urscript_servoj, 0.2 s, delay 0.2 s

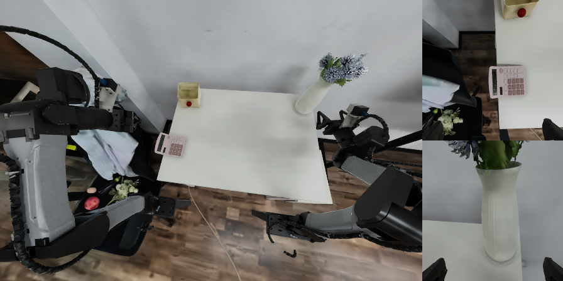R joints -26 103 46 46 -36 -3, 466 -430 181, 97 17 -15, 17 -98 -5, 93. L joints 12 76 99 -83 5 12, 275 351 329, 50 1 -87, -2 -100 -3, 93. Camera 60 -5 741, 37 11 -92, 13 -99 -7
servoj([-0.4620, 1.8027, 0.8103, 0.8056, -0.6281, -0.0546]) # right
rq_move(0) # right
servoj([0.2064, 1.3277, 1.7217, -1.4552, 0.0911, 0.2148]) # left
rq_move(0) # left

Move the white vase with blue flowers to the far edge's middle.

servoj([-0.4263, 2.0893, 0.9738, 1.2541, -0.6393, 0.0945]) # right
